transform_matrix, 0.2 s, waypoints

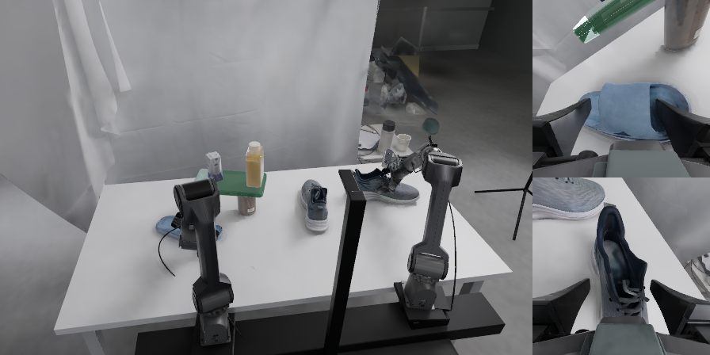R 492 -392 81, 46 42 -78, 83 -52 21, 104. L 373 342 52, 86 -5 -51, -30 -84 -44, 103. Camera -656 272 932, 82 -14 -56, -17 -99 0
right matrix: 0.317 0.830 0.460 0.492 0.746 -0.518 0.420 -0.392 0.586 0.210 -0.782 0.081; gripper: 0.104
left matrix: 0.408 -0.305 0.861 0.373 -0.535 -0.844 -0.045 0.342 0.740 -0.442 -0.507 0.052; gripper: 0.103

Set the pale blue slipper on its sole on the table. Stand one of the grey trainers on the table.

right matrix: 0.317 0.836 0.448 0.488 0.753 -0.509 0.417 -0.401 0.577 0.205 -0.791 0.092
left matrix: 0.403 -0.303 0.863 0.364 -0.531 -0.846 -0.049 0.343 0.745 -0.439 -0.502 0.058; gripper: 0.104
